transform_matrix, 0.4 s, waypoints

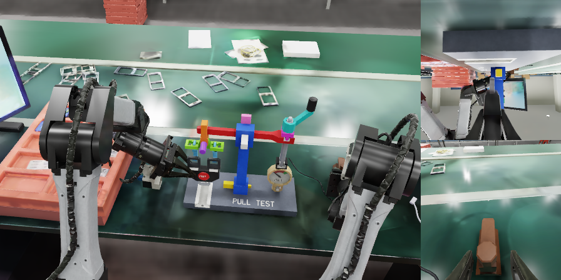R 460 -328 37, 94 -10 -32, -10 -99 0, 44. L 369 67 92, 0 -86 -50, 100 -1 1, 18. Camera -262 -45 730, 76 8 -64, 10 -99 0
right matrix: 0.323 -0.105 0.941 0.460 -0.035 -0.994 -0.099 -0.328 0.946 -0.001 -0.325 0.037; gripper: 0.044
left matrix: 0.018 1.000 -0.005 0.369 0.503 -0.013 -0.864 0.067 -0.864 0.013 -0.503 0.092; gripper: 0.018

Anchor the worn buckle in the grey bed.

right matrix: 0.335 -0.098 0.937 0.466 -0.036 -0.995 -0.091 -0.323 0.942 -0.004 -0.337 0.030
left matrix: 0.016 1.000 -0.005 0.369 0.502 -0.012 -0.865 0.067 -0.864 0.012 -0.503 0.092; gripper: 0.000
